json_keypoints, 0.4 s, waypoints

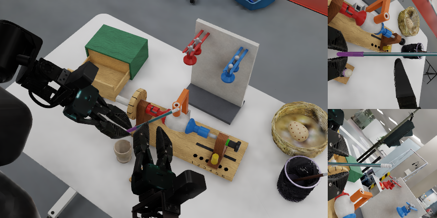R 392 -19 226, 78 62 -5, 45 -62 -64, 30. L 386 57 151, 30 -70 -65, -93 -38 -3, 10. Camera 18 -325 967, 47 34 -81, 59 -81 0
{"right": {"points": [298.2, -93.8, 231.7, 380.8, -3.8, 242.3, 403.6, -35.1, 210.2]}, "left": {"points": [349.8, 140.3, 228.7, 372.4, 51.0, 150.3, 399.9, 62.2, 151.1]}}

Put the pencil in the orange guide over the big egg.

{"right": {"points": [312.6, -82.4, 229.8, 395.4, 7.3, 240.9, 417.9, -23.4, 208.3]}, "left": {"points": [349.9, 140.5, 228.6, 377.0, 53.0, 150.3, 395.5, 60.6, 150.8]}}
